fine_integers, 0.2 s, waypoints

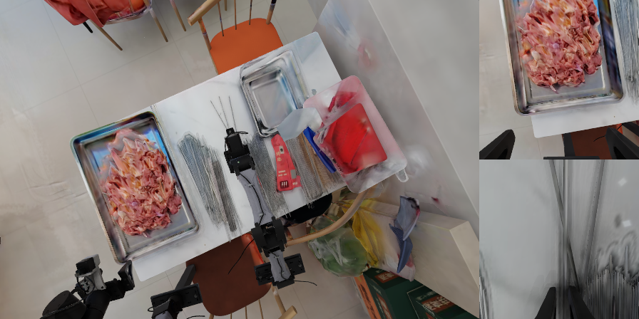R 544 -189 19, 29 2 -96, 4 -100 -1, 13. L 275 271 314, 44 -1 -90, -1 -100 1, 92. Camera 454 -176 1031, 5 -2 -100, -27 -96 0
54427,-18864,1907,-30955,-633,-4520,1347,27541,27057,31426,30490,-138,7143,9200

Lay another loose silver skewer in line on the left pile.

54349,-18967,1062,-30967,-606,-4604,1436,27526,27052,31435,30487,-137,7144,9200
